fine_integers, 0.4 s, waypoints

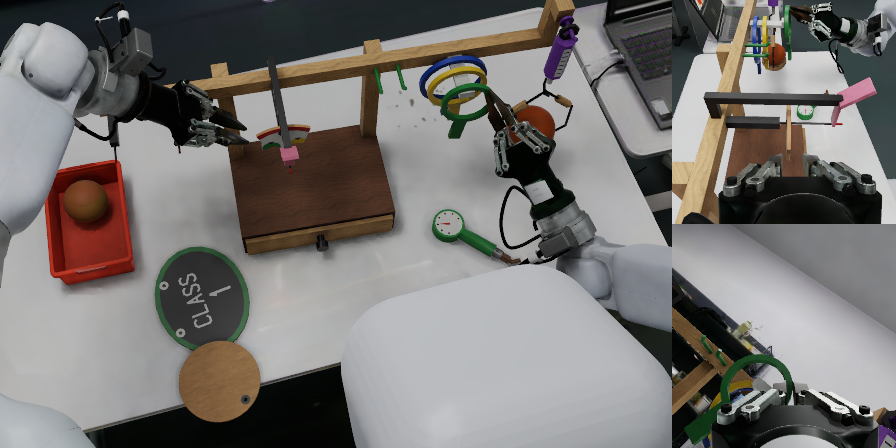R 579 -320 310, 86 28 42, -6 -76 64, 8. L 616 40 303, -8 -70 -71, -100 7 4, 23. Camera -31 79 1314, 42 -12 -90, -27 -96 0
57897,-32017,30982,12838,7904,22979,758,61560,3955,30349,16991,-17857,6561,2276

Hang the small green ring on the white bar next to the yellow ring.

60416,-32476,30601,12714,7812,23000,0,61569,3954,30353,16996,-17864,6548,2198
